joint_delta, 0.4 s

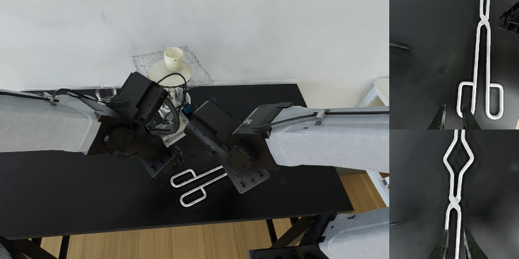R joints 45 75 35 -40 28 109, 208 -153 55, 43 -23 -87, -85 -44 -30, 19. L joints -42 89 43 -13 16 16, 229 -17 58, 18 -53 -83, -89 -44 9, 21. Camera -79 1 569, 60 -10 -80, -10 -99 5

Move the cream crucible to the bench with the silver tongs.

R507531489533518546499 L500536488541533539499
